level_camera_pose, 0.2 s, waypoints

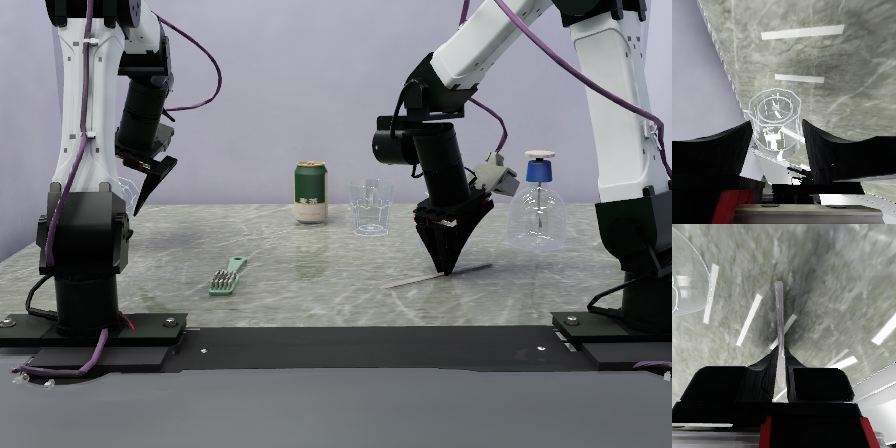R 160 287 952, 29 94 17, 55 -2 -84, 9. L -356 216 1083, -34 92 20, 94 35 -2, 74. Camera 303, 0 23 97, 100 0 0
R540572488529594517555498416009 L411554521466592520594535498074

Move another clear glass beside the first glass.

R540572488529594518554500416000 L422545525467584544594533507054
